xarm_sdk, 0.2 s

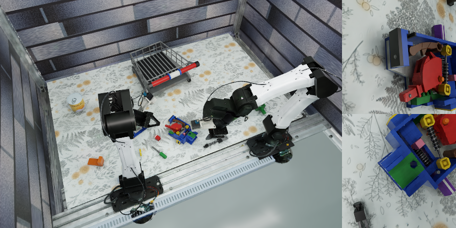R 108 -38 91, 28 32 -90, 96 -17 23, 65. L 245 127 49, -19 -77 -61, -71 -33 62, 0. Camera -344 303 955, 55 -22 -81, -38 -92 0
right.set_servo_cartesian([107.5, -38.2, 90.5, 165.5, -21.0, 85.1])
right.set_gripper_position(589)
left.set_servo_cartesian([244.9, 127.3, 48.6, 134.5, -28.8, -39.1])
left.set_gripper_position(0)

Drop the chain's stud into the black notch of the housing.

right.set_servo_cartesian([85.0, -58.3, 91.7, 176.9, -15.3, 92.5])
right.set_gripper_position(594)
left.set_servo_cartesian([243.2, 124.9, 50.3, 132.0, -28.4, -37.8])
